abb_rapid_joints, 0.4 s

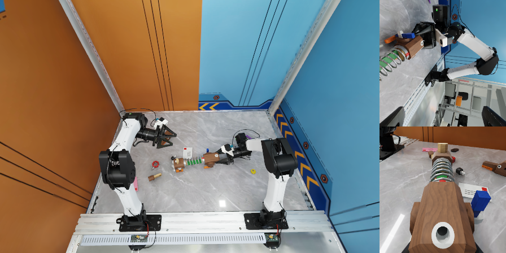R joints 8 118 63 -31 -76 -90, 316 -96 60, -12 96 -25, 99 13 5, 52. L joints 0 108 97 -93 72 16, 323 145 248, -8 -95 -31, -4 -30 95, 85. Camera -113 53 892, 63 0 -78, -1 -100 -2
T_ROB_R: MoveAbsJ [7.8,118.1,63.5,-31.2,-75.7,-89.6], vmax, fine, tool0;
T_ROB_R: g_MoveTo 52.2;
T_ROB_L: MoveAbsJ [-0.3,108.4,97.1,-93.3,71.5,16.4], vmax, fine, tool0;
T_ROB_L: g_MoveTo 84.8;

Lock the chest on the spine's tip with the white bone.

T_ROB_R: MoveAbsJ [8.2,119.2,64.3,-34.8,-71.9,-90.4], vmax, fine, tool0;
T_ROB_R: g_MoveTo 11.7;
T_ROB_L: MoveAbsJ [-0.3,108.4,97.1,-95.3,71.5,16.4], vmax, fine, tool0;
T_ROB_L: g_MoveTo 85.3;
